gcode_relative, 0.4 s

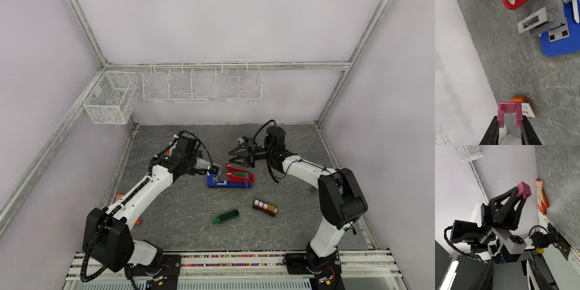R 342 -1 236, -11 99 -7, -24 -10 -97, 37. L 365 141 195, 64 -23 -73, -67 31 -68, 23. Camera -118 54 881, 63 0 -78, -1 -100 -1

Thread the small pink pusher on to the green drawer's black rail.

T1 G91 G1 X1.4 Y16.5 Z0.7 A0.0 B-0.3 C-0.9 S37.8
T2 G91 G1 X-29.5 Y-29.6 Z12.9 A-9.9 B-10.1 C1.6 S0.0
